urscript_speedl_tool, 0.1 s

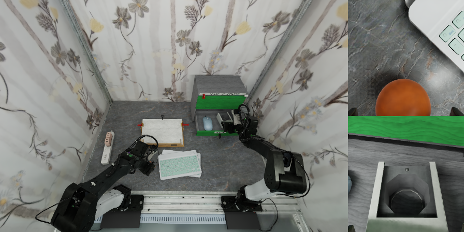R 372 733 544, -19 50 85, 98 0 22, 91. L -142 835 296, 22 94 24, 78 -2 -62, 80. Camera 878, 1 78 63, 100 -2 0

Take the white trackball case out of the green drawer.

speedl(in_tool([-0.019, -0.001, 0.022, 0.00, 0.00, 0.00]), a=5) # right
rq_move(7) # right
speedl(in_tool([0.003, -0.002, 0.031, 0.00, 0.00, 0.00]), a=5) # left
rq_move(39) # left
